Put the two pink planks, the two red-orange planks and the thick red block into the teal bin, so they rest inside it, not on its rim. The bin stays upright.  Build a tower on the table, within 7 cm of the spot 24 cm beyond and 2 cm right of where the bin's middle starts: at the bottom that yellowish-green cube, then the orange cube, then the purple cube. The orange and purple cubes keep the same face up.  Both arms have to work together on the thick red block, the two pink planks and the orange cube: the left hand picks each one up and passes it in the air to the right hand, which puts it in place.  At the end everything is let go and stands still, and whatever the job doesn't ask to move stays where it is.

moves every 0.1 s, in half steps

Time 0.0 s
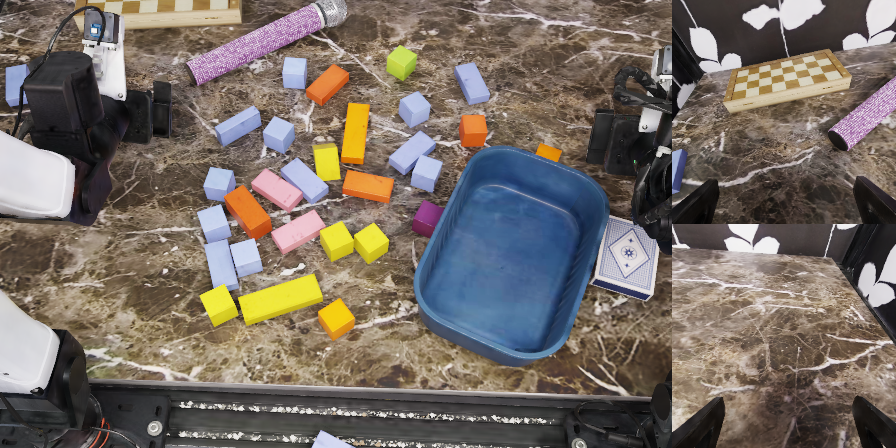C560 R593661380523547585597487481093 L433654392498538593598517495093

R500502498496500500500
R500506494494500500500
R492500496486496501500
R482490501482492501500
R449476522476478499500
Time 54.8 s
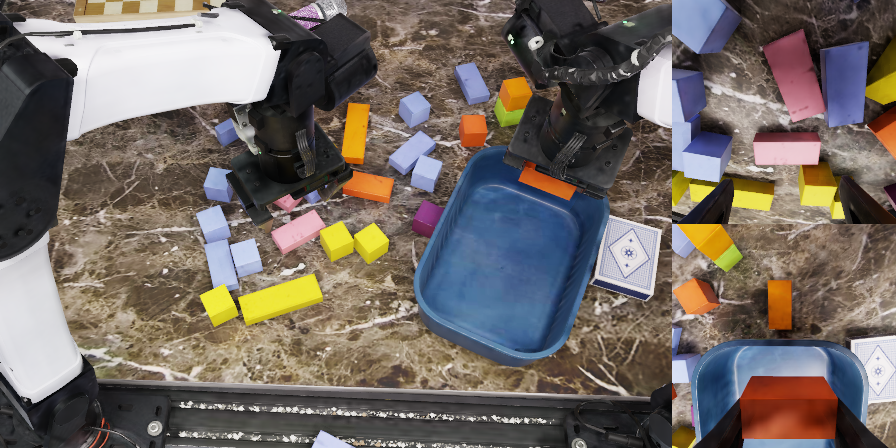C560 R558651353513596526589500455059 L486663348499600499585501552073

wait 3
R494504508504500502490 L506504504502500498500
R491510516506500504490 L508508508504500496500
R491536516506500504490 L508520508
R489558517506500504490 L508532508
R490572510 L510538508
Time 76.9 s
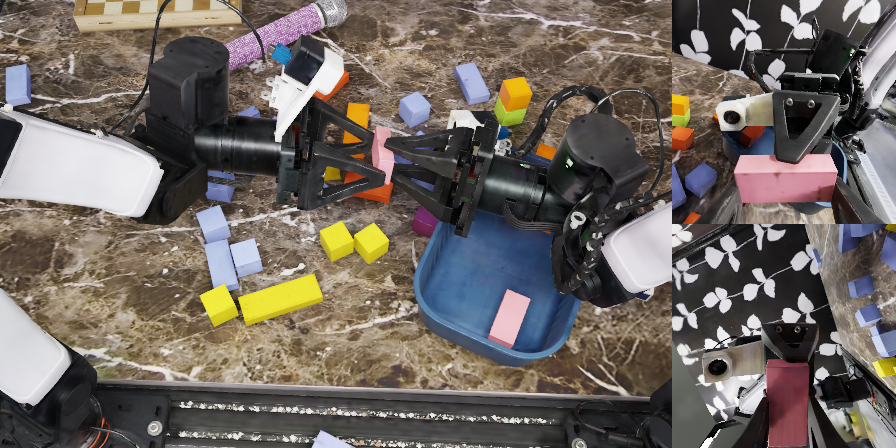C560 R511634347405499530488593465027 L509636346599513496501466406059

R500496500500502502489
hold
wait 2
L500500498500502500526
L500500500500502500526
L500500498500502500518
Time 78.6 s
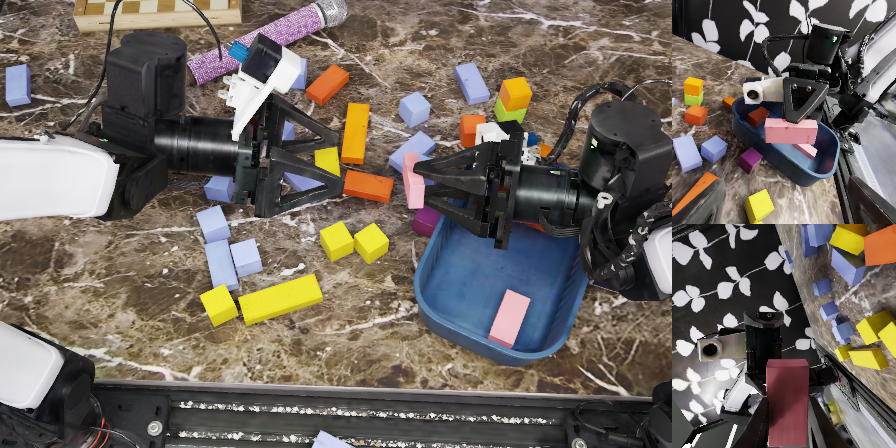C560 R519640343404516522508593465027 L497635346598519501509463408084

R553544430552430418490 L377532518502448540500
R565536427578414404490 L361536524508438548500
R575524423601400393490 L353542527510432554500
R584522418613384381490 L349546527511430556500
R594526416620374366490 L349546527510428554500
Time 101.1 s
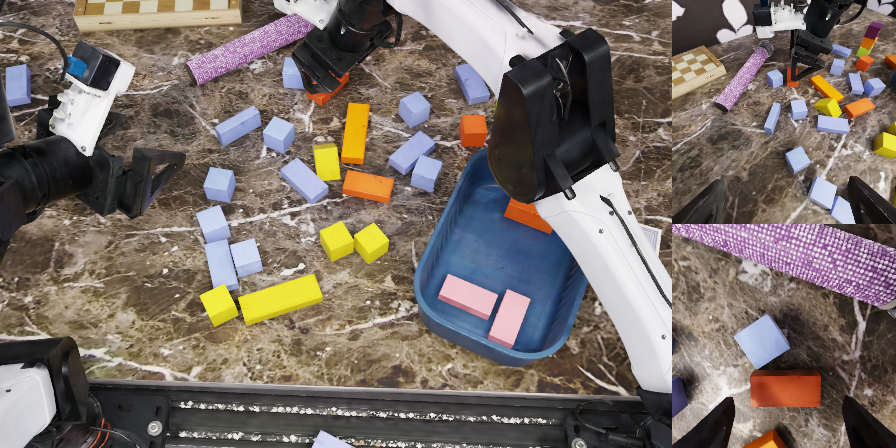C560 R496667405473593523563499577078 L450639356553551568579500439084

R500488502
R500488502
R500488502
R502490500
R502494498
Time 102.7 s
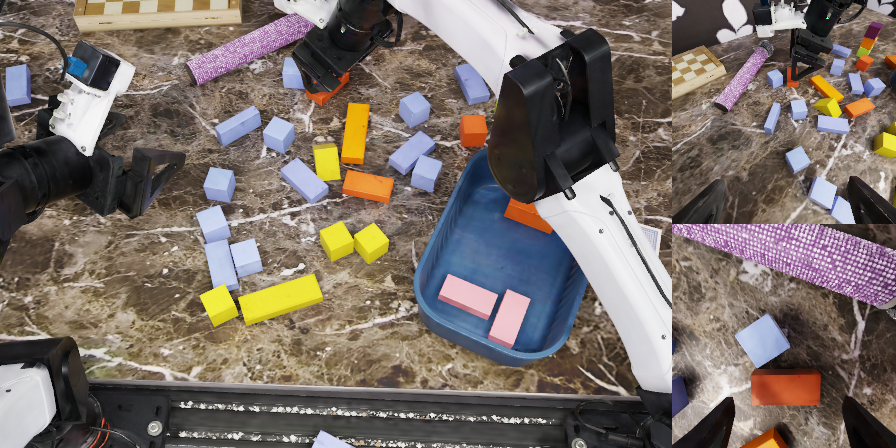C560 R496667405473593523563499577078 L450639356553551568579500439084

R496548500496500498500
R496548500494500498500
R498544500494500498500
R498542500
R500538496494500496500
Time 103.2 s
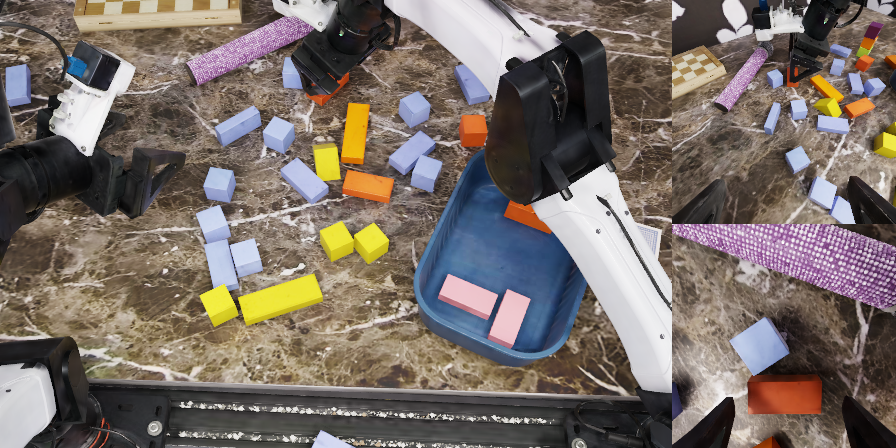C560 R495668406473593523563499577078 L450639356553551568579500439084

R500534496
R500534496
R502534492494500496500
R502522494
R500510496
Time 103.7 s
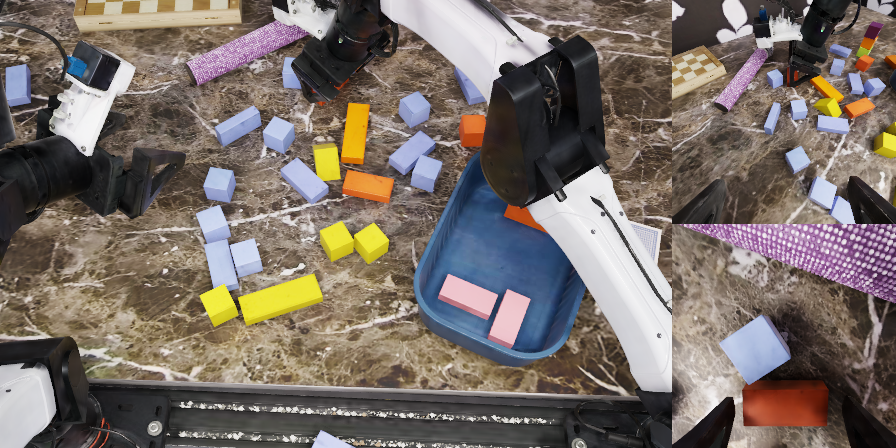C560 R495672405474594522563500578078 L450639356553551568579500439084

R500506496
R500504498
R500504498
hold
hold
hold
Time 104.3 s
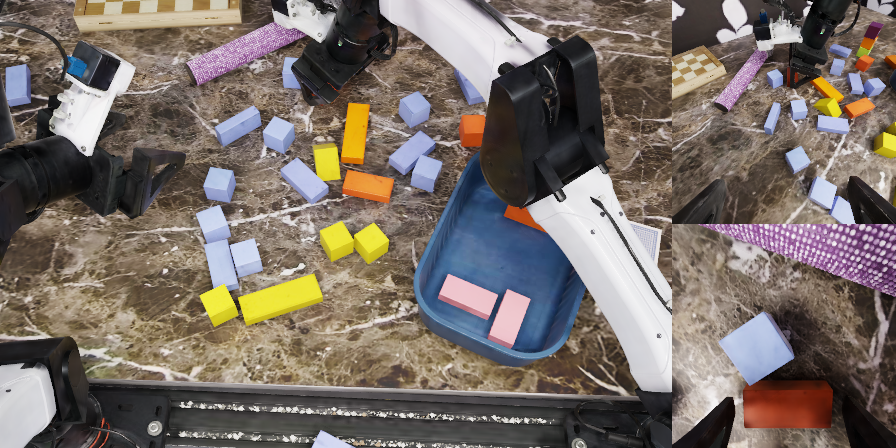C560 R495673405474594521563500578078 L450639356553551568579500439084

R498498502500500502469
R498498502500500502469
R498498500500500502484
R500498502500500502489
R500498502500500502489
R500498502500500502489
R500494502
R500492500
R500472500504502502490
R500454500506502504490
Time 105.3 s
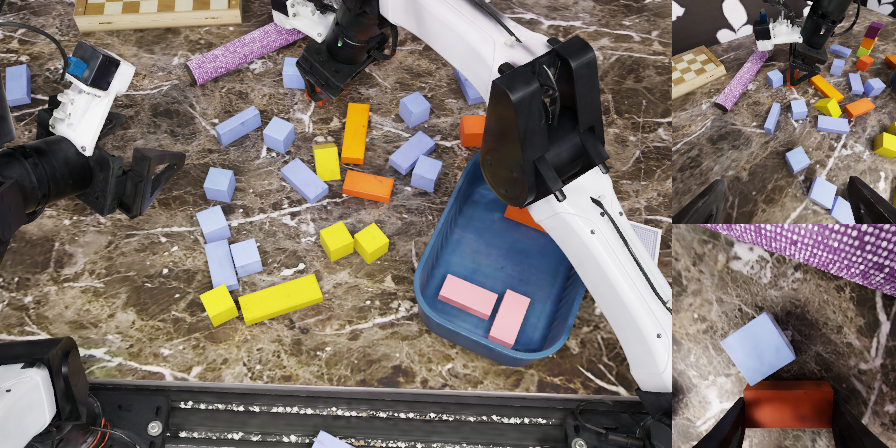C560 R495673405474594521563500578059 L450639356553551568579500439084

R500422502512500507490
R498392502517500511490
R517376477519498513490
R530368457523494515490
R560386415516490509490
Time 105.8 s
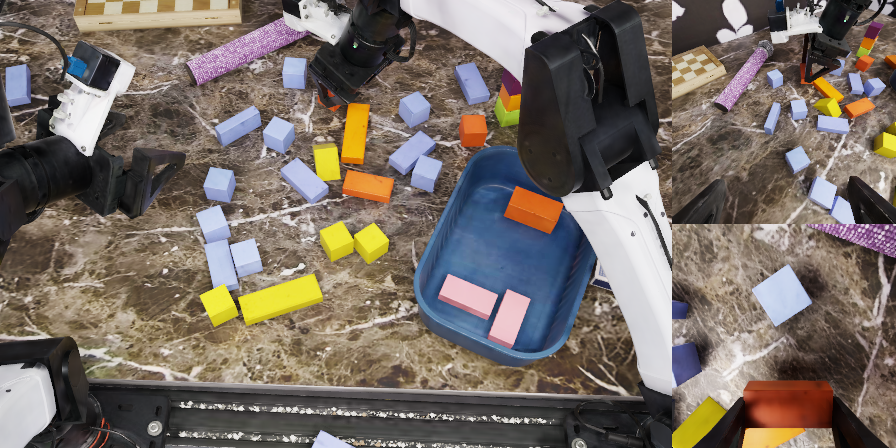C560 R501665395474595519562502578059 L450639356553551568579500439084

R574400401516486509490
R583424390514484507490
R589440382510482504490
R591446386510482504490
R591446384510482502490
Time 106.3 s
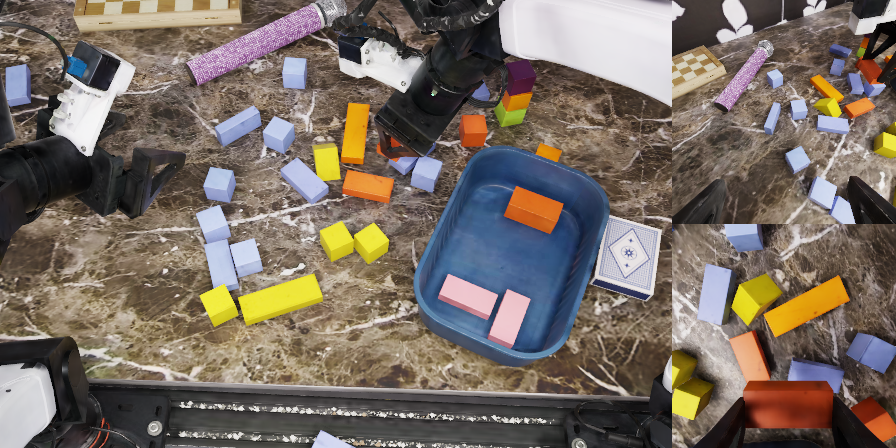C560 R519657367472595515555503584059 L450639356553551568579500439084

R591450382510482502490
R591454378508482502490
R581466394508484502490
R574478407506486500490
R551498436504488500490
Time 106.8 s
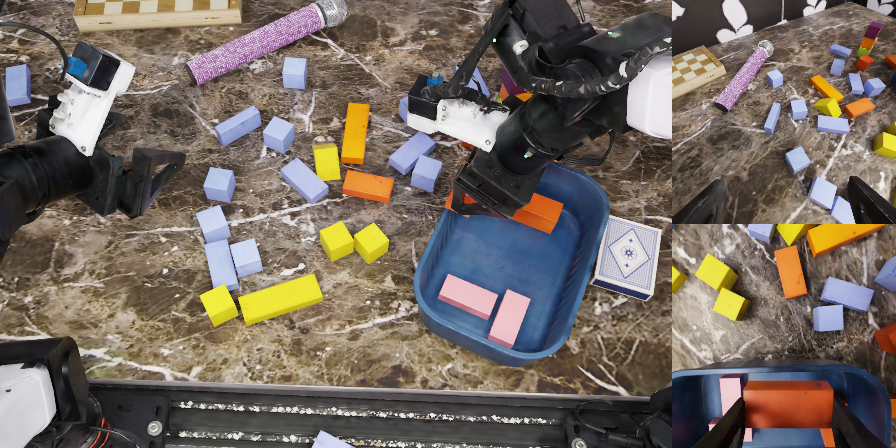C560 R535650346470594516547500588059 L450639356553551568579500439084

R536514456502492500490
R521518475502494498490
R513512487
R506498498506496502490
R504490504508498502490
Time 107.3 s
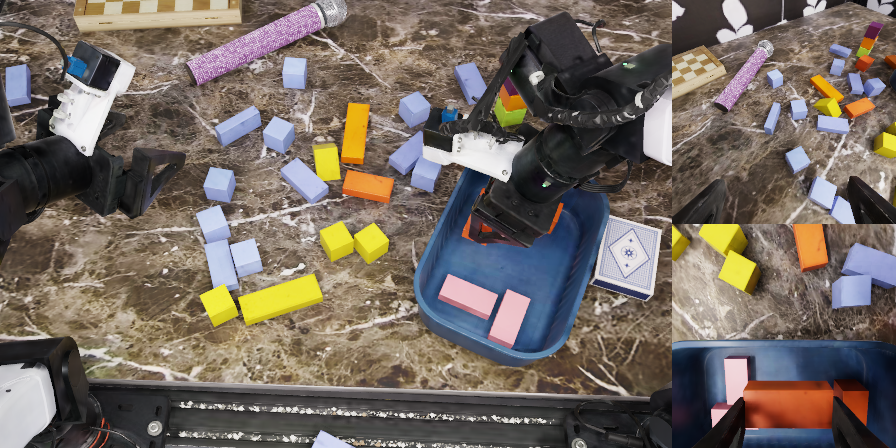C560 R538655341471595513545502589059 L450639356553551568579500439084

R504488502506498502490
R504490502506500502490
R504490502506500502490
R504490502506500502490
R504490500
R504494500
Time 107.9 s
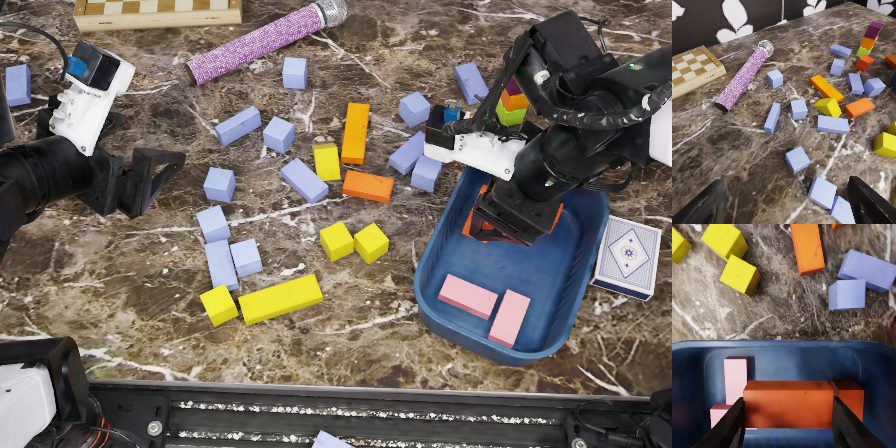C560 R539653341470594515545500589059 L450639356553551568579500439084

R504498500
hold
hold
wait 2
R496504508504500502490
R493510516506500504490
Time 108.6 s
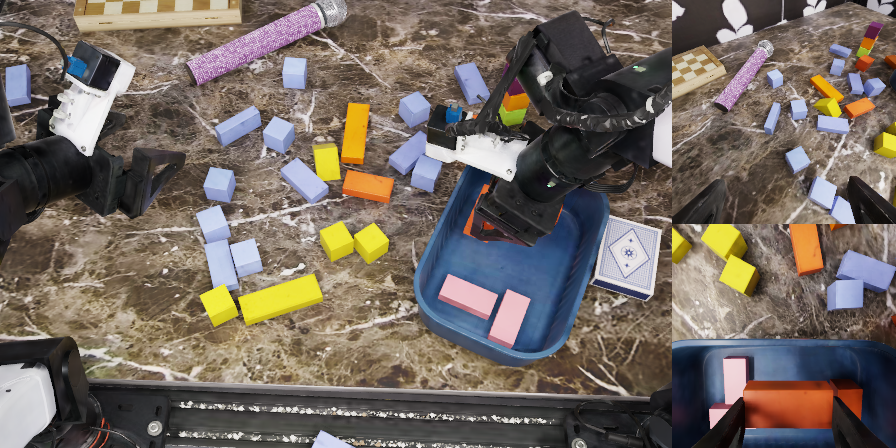C560 R539654341469594516545500590060 L450639356553551568579500439084

R493534516506500504490
R495558516
R496572510
R496572510498500500490
R492560510
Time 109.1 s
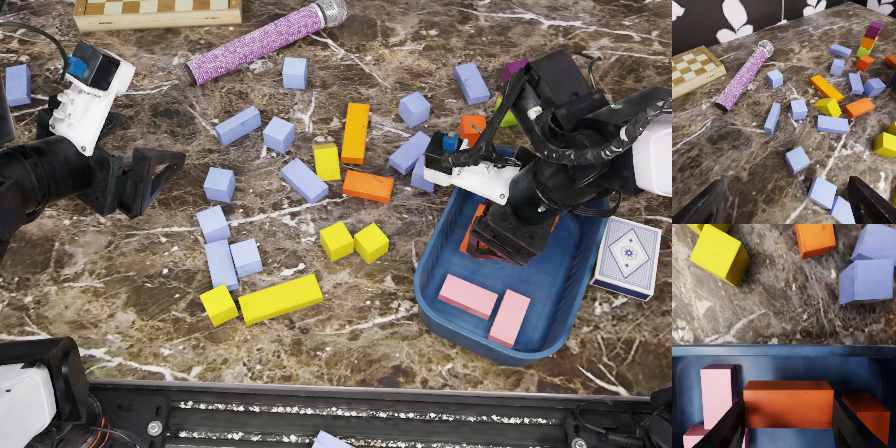C560 R539665341470594516545499589060 L450639356553551568579500439084

R493550512
R494542506500500500490
R496534502
R496520502
R498514500
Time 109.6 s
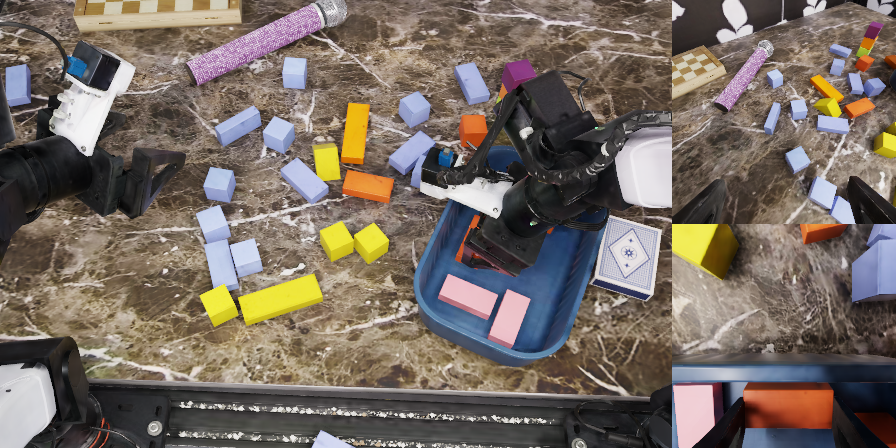C560 R539671342469594516545499589060 L450639356553551568579500439084

R498510500
R498508500
R500510498
R500510498
R500508498496500498514
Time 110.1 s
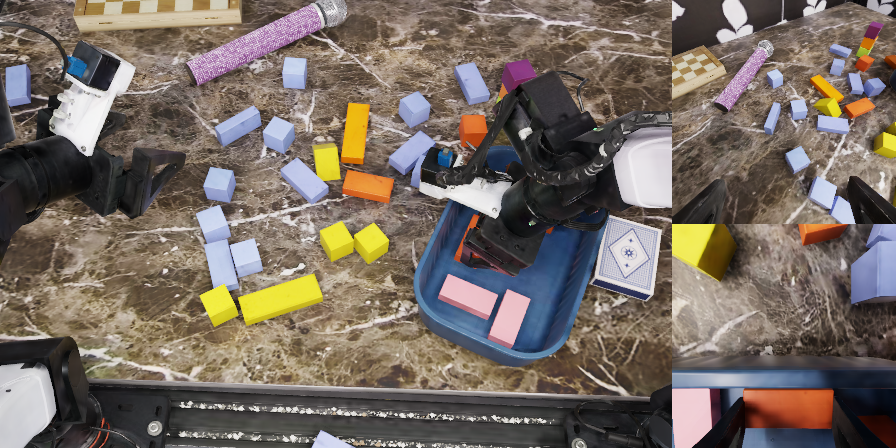C560 R539672342470594516545499589061 L450639356553551568579500439084

R500506498496500498513
R500502500498500500509
hold
R502496496498500498500
R502492492496500498500
R505472488492500496500
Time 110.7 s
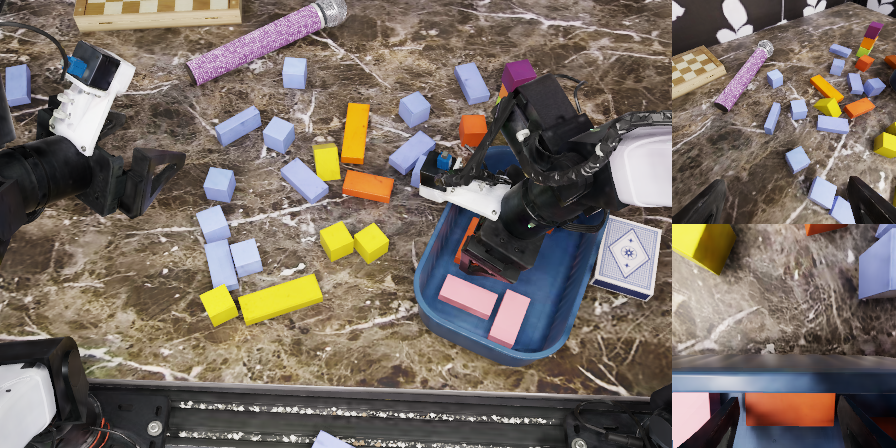C560 R540672341471595514545500589072 L450639356553551568579500439084

R507452486492500496500
R506420492
R506398492
R502386494
R502388494498500500500
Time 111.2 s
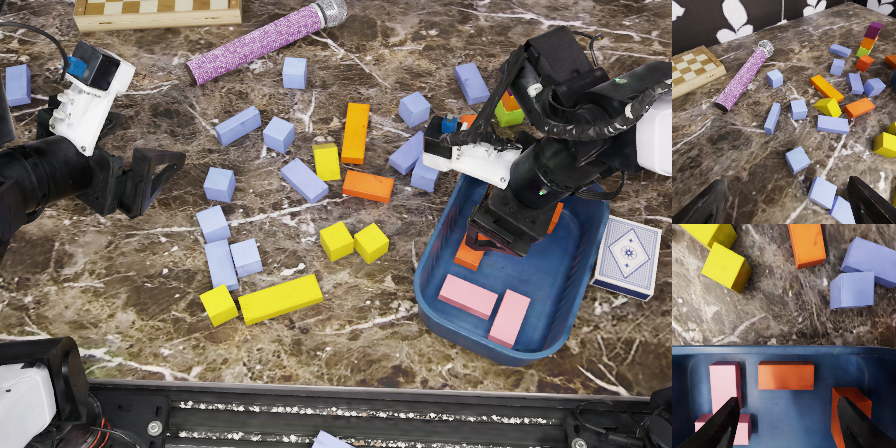C560 R539657343470594515545500589072 L450639356553551568579500439084

R482408511500496500500
R465428526500494502500
R428464547500486500500
R401500563496480498500
R381526569496474498491
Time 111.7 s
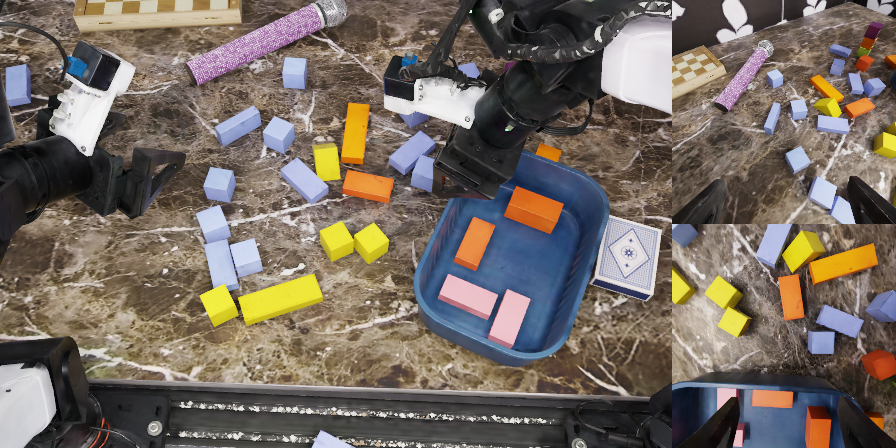C560 R526648353469594513538500592070 L450639356553551568579500439084

R375532576500474500491
R391538567506476506487
R404542556508480508491
R443552529506486506489
R467558514504490504493
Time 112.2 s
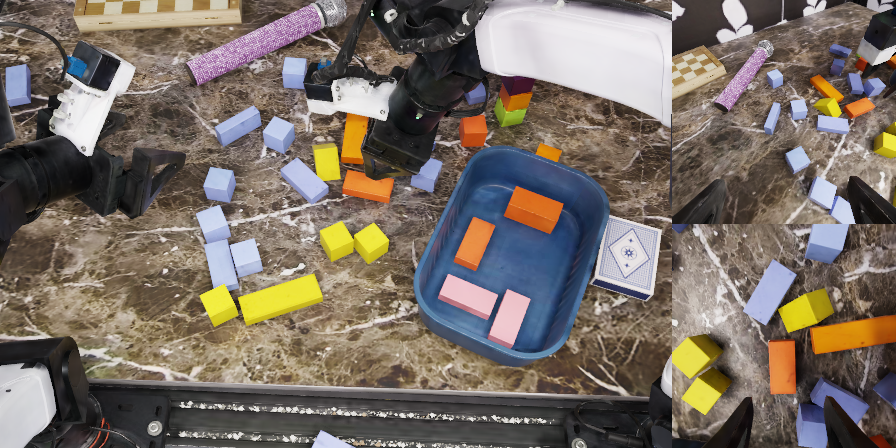C560 R510660364469595509527500596050 L450639356553551568579500439084

R484544501502494504500
R492538494
R492524494
R492514496
R492508496
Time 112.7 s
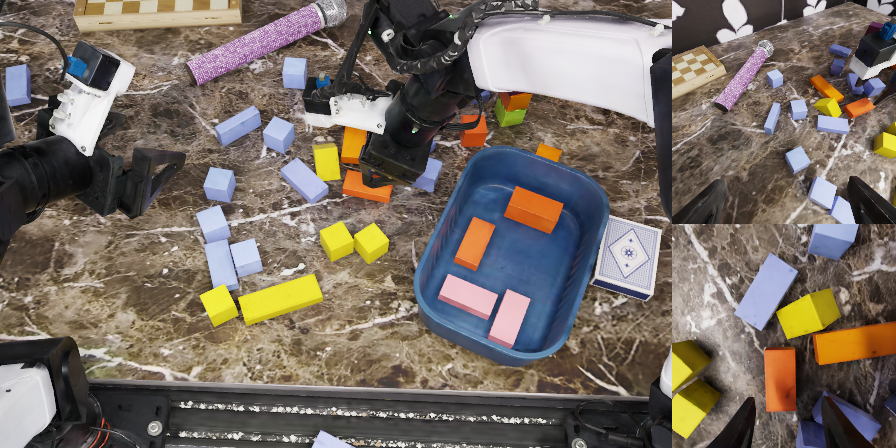C560 R509664364468594510527498596048 L450639356553551568579500439084

R492506494
R494508492
R494508490
R496508492
R496506492
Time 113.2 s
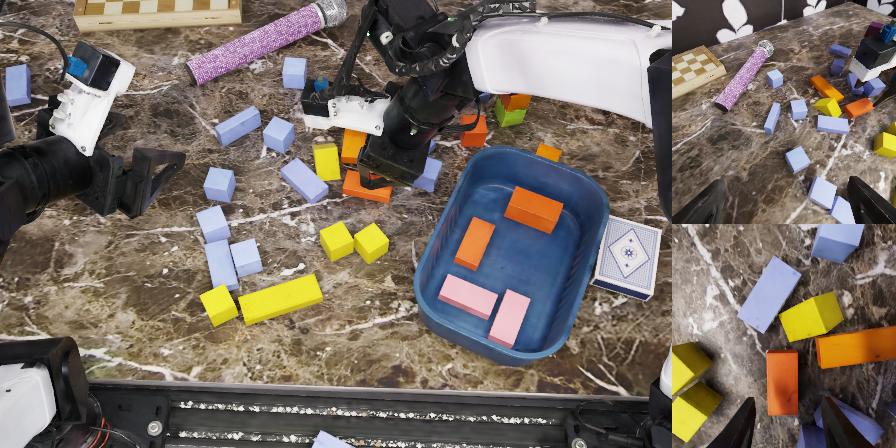C560 R509665363467594510525499597048 L450639356553551568579500439084

R498504496
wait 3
R498502502
R496506506
R494518504500498502500
R492526504
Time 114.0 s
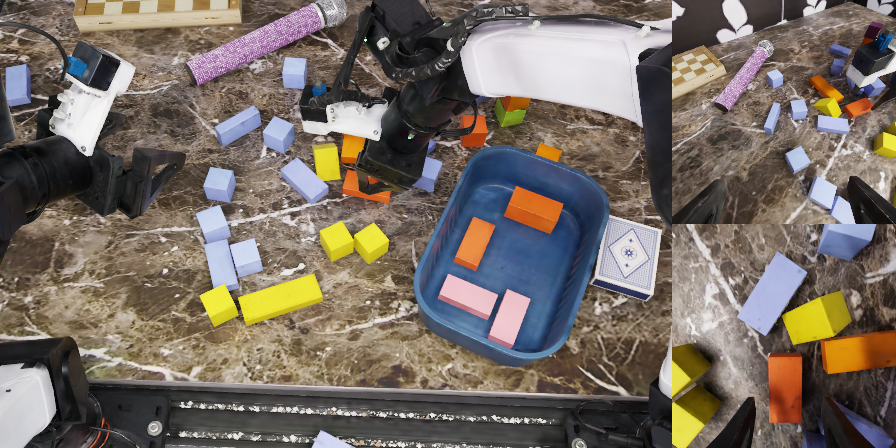C560 R508668363467594508525500597048 L450639356553551568579500439084

R494530502
R496532500
R498522500502500500500
R498514502
R498504504
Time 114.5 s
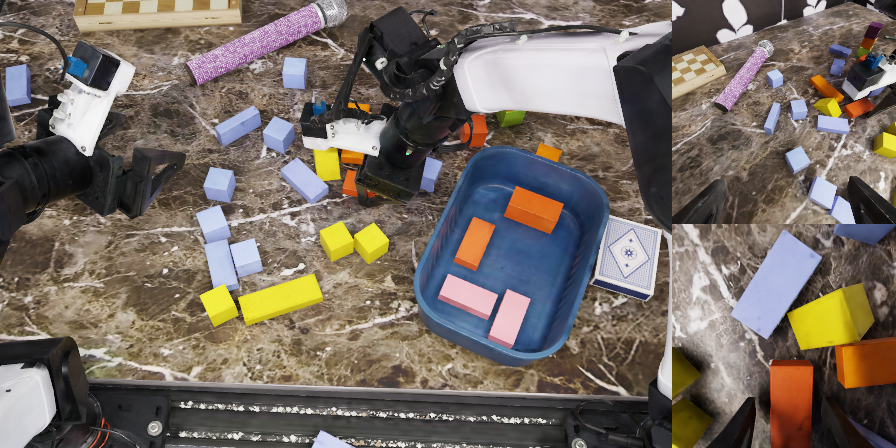C560 R508673362467594508524500597048 L450639356553551568579500439084

R498500506
R500500504
hold
hold
hold
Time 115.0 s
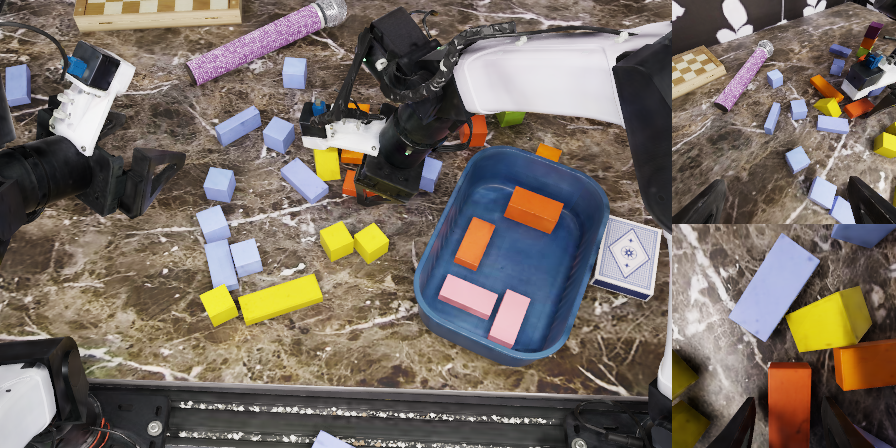C560 R508673363466594508524500597048 L450639356553551568579500439084

R502500502500500498468
R502500502498502498468
R502500502498502498483
R502500502500502498489
R502500502500502498489
R502500502500502498489
R504496498498502498490
R506494496496500496490
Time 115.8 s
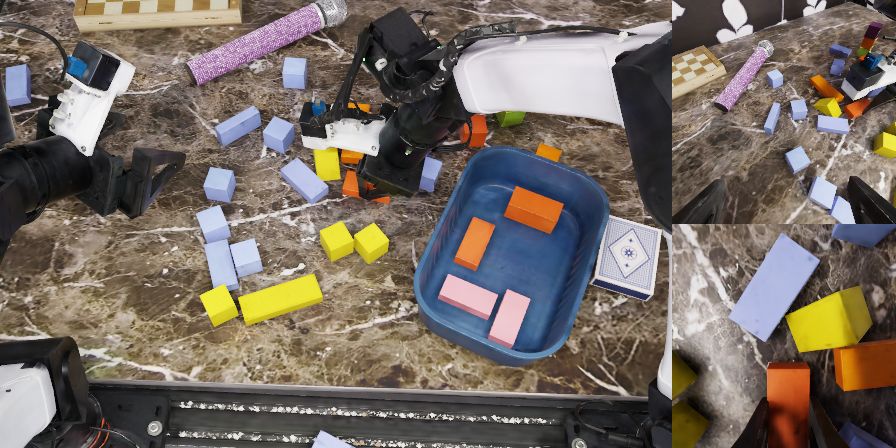C560 R508673363467594508524500597028 L450639356553551568579500439084

R508474492496500496490
R510454490494500494490
R510426496498504496490
R506400502504506500490
R526390499510530502490
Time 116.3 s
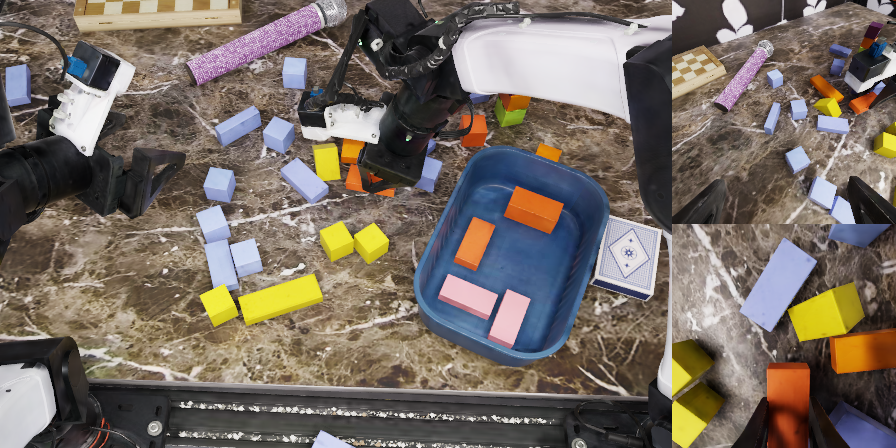C560 R509667362471595505526503597028 L450639356553551568579500439084

R544382492512550503490
R579394470510586502490
R606420451506612500490
R627446434500634498490
R633454434500644500490
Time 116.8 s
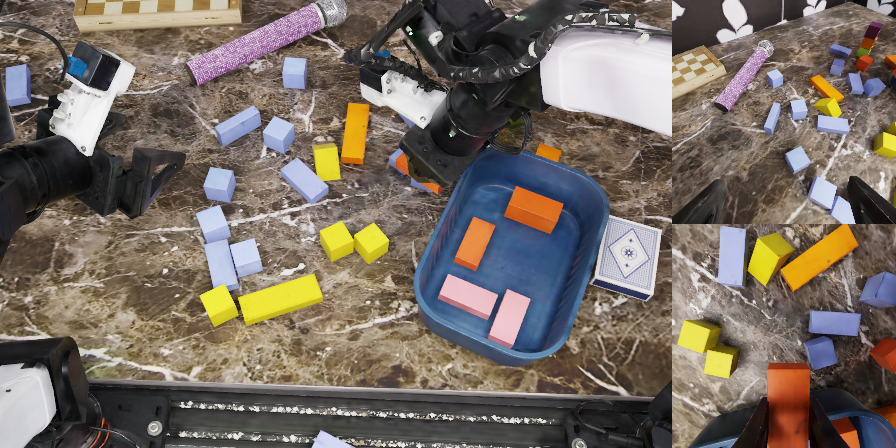C560 R525652354481596522572498569028 L450639356553551568579500439084

R633452436502650500490
R635452436504654500490
R626454442506650504490
R620462445508646506490
R592488462512622507490
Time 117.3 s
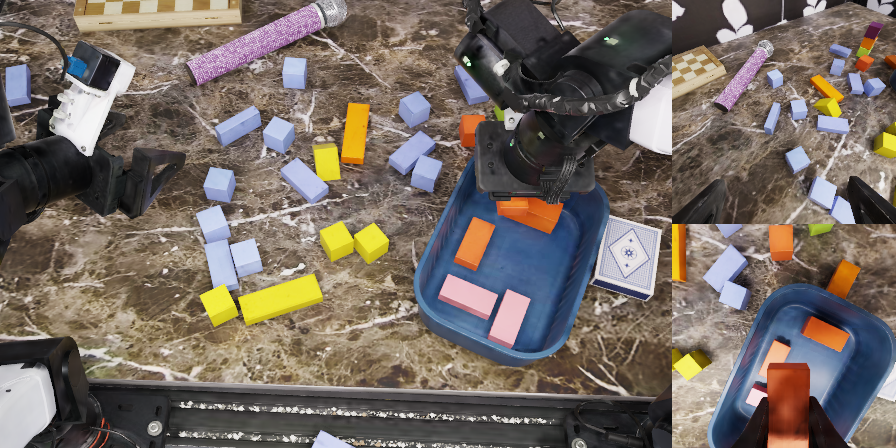C560 R545644343504595530600499490028 L450639356553551568579500439084

R569512477514598509490
R547542488512566505490
R532556495510540504490
R522542503510524502490
R514526507512514501490
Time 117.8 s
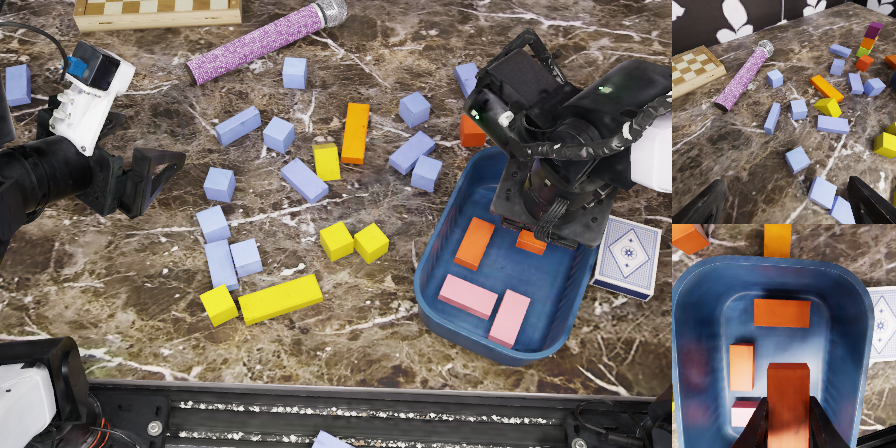C560 R552654338514596526591498459028 L450639356553551568579500439084

R509504514512510501490
R509498512512506499490
R511494512510506500490
R510494510510504498490
R512496509510506498490
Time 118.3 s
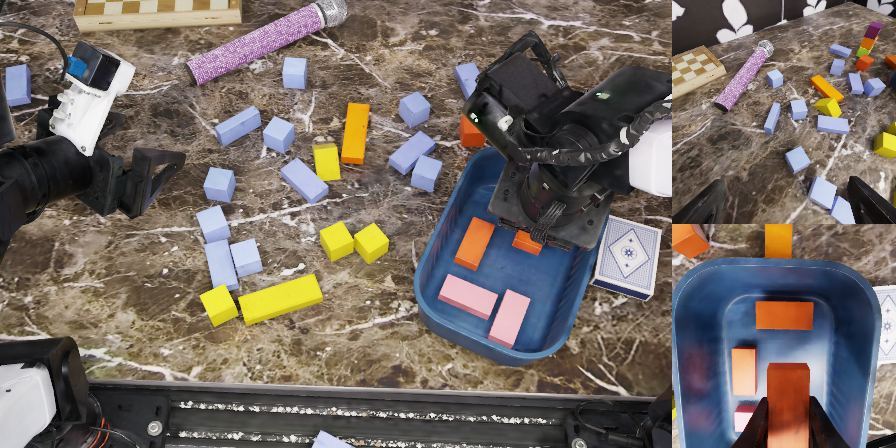C560 R552654339513595527590500457028 L450639356553551568579500439084

R512496507510504498490
R510496506508504500490
R506492504506502500490
R502490506
R502494504
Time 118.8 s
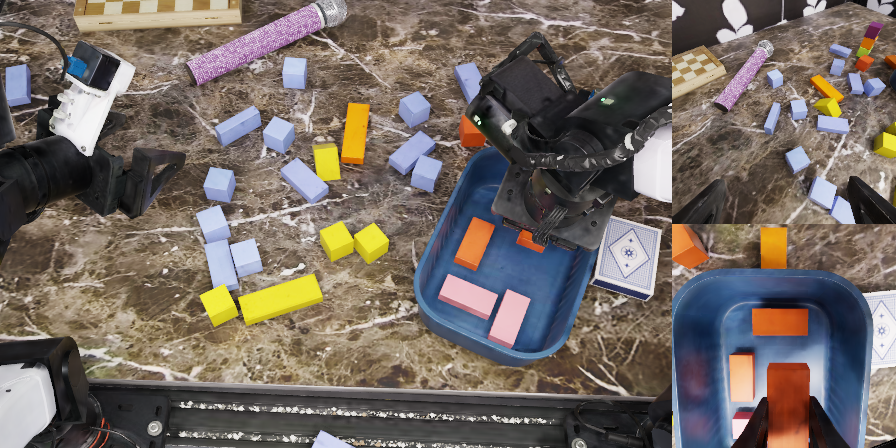C560 R553654339515594530590500456028 L450639356553551568579500439084

hold
hold
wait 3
R492504506502500504490
R489510515506500506490
R489536515506500506490
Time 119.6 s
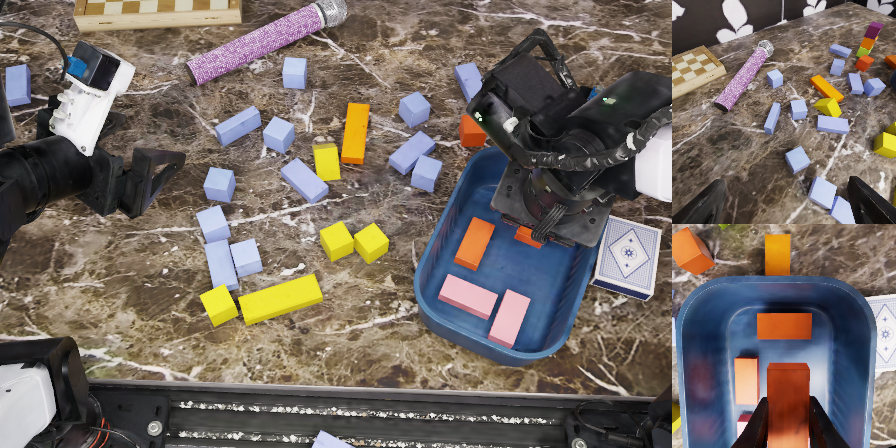C560 R552654341513594532590503456028 L450639356553551568579500439084

R492562510
R498574504
R498574504498500500490
R496566506
R494560504498498500490
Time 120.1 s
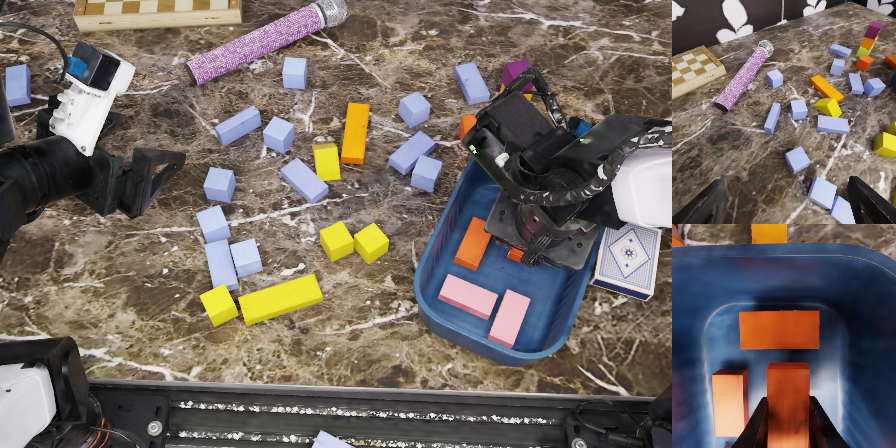C560 R553666341514594532589503455028 L450639356553551568579500439084

R496548500498498498490
R500538496496498498490
R500526496
R500518496
R500516494
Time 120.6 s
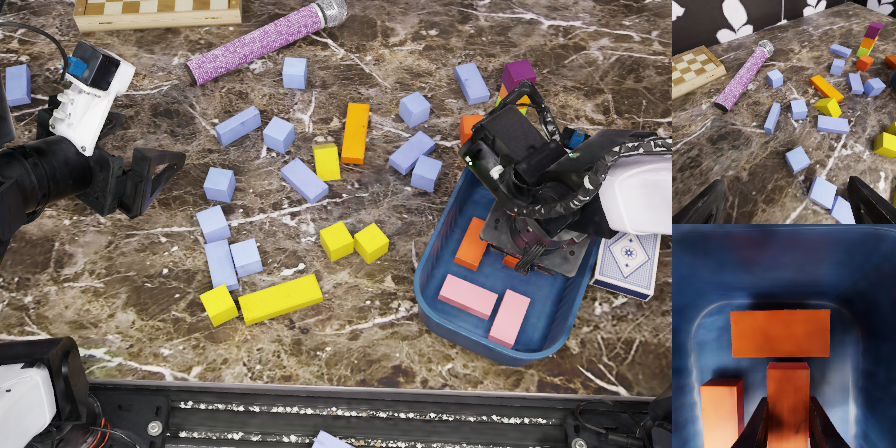C560 R553670341513594533589503455028 L450639356553551568579500439084

R502516494494498496490
R502516492494498496490
R502516492494498496490
R502512494496498498514
R502508494498500498513
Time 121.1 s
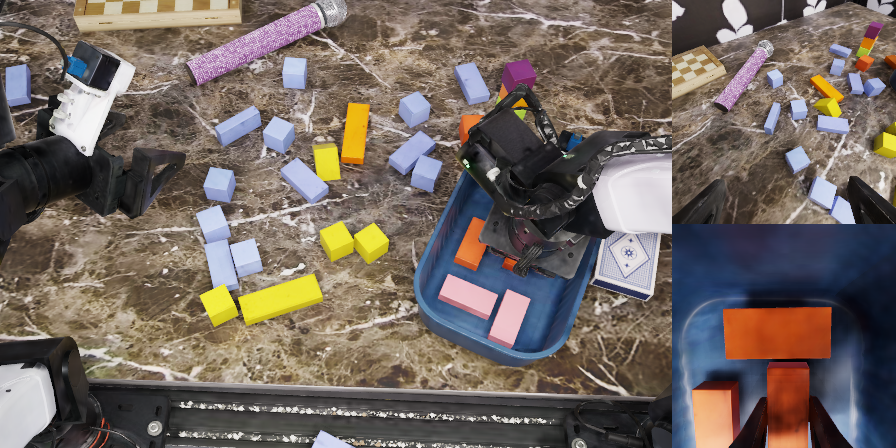C560 R553672341514594531589501455035 L450639356553551568579500439084

R500504496498498500510
hold
R504498496498500498500
R504496492496498496500
R507480488494500496500
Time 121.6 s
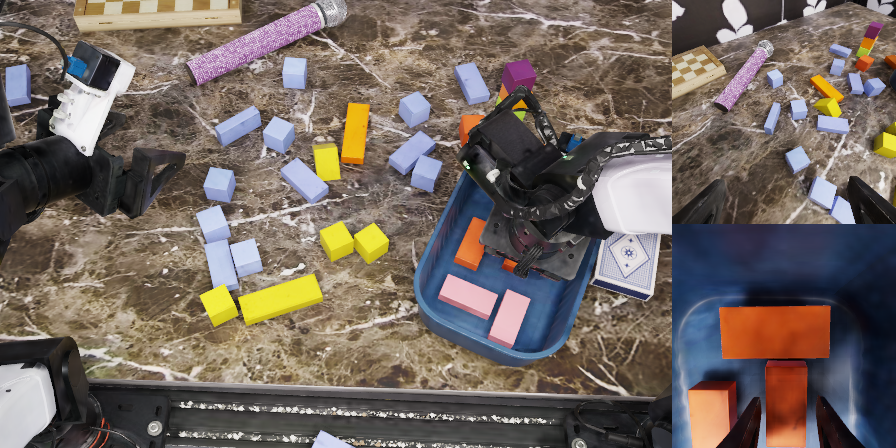C560 R554672340515594530589500455040 L450639356553551568579500439084

R511462485492500494500
R506432492496498498500
R498406502502496502500
R496394510510482508500
R503398512512468507500
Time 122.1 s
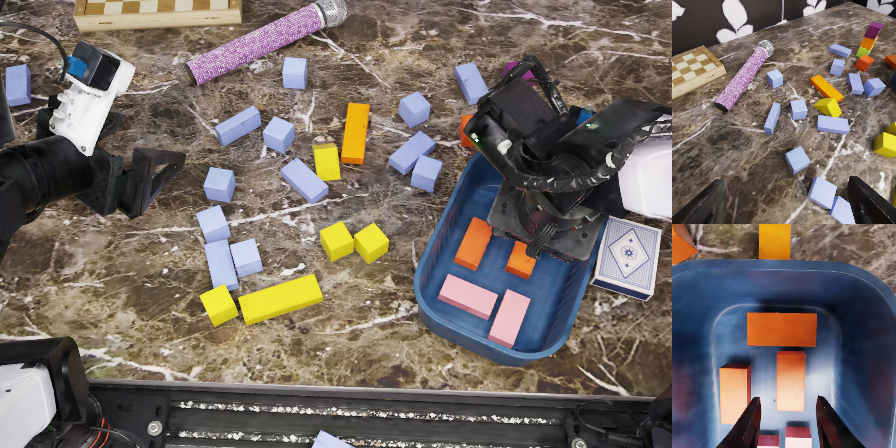C560 R553660341513594533591502459040 L450639356553551568579500439084

R517410511516442505500
R527418513520424505500
R533424515526408501507
R535434514530398497507
R535442518530404491510
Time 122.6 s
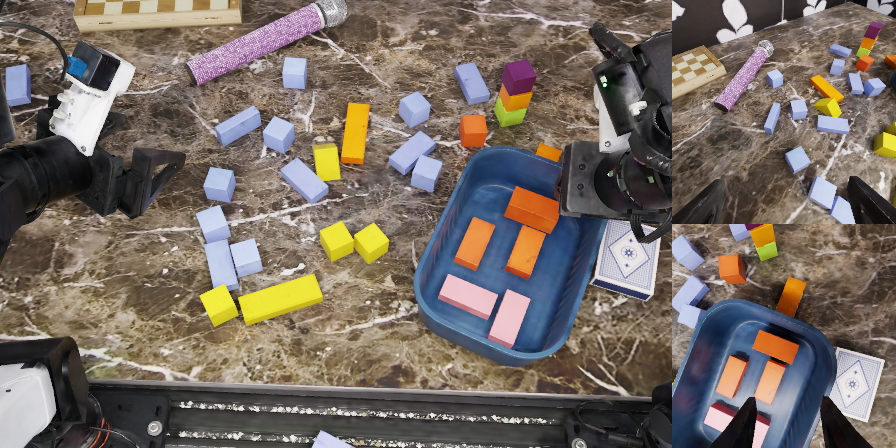C560 R564645344495588547600508497048 L450639356553551568579500439084

R537446522532414489507
R525458519526436489510
R513466515522454491507
R493474512516466495500
R486476511514478501500
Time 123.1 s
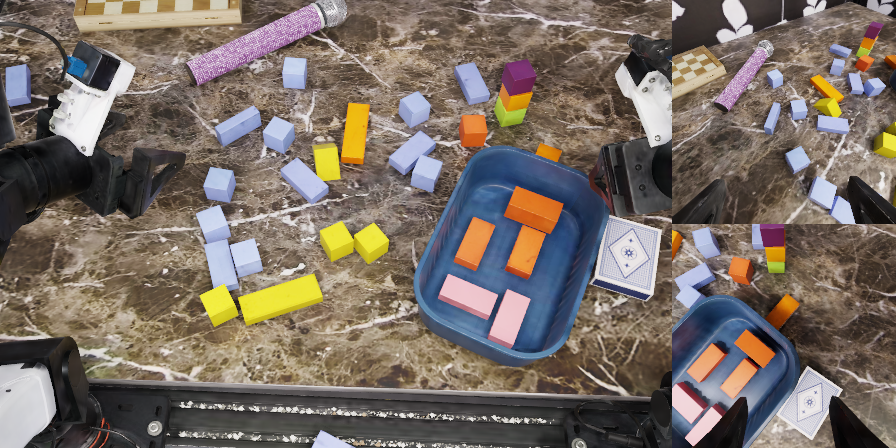C560 R571642346487585551597500524059 L450639356553551568579500439084

R486476511512486503500
R486478511512490505500
R488478511512494505500
R490478510512496505500
R492480508510496506500
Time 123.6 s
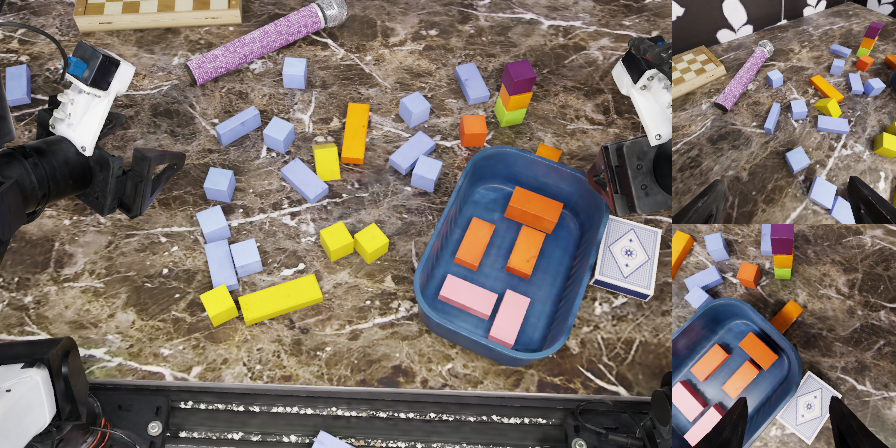C560 R570640346485583553596499529059 L450639356553551568579500439084

R494486506506498504500
R496492504
R498496502
R498496502
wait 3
R502496502
hold
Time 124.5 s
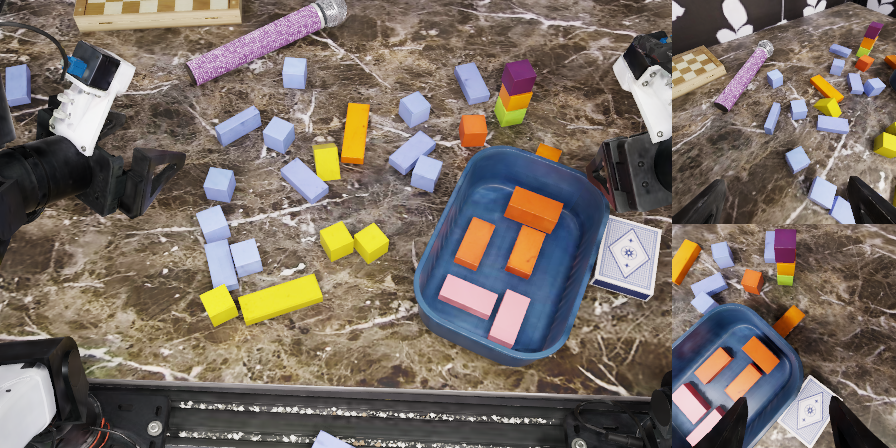C560 R570639347483582555596500529059 L450639356553551568579500439084

hold
hold
hold
hold
hold
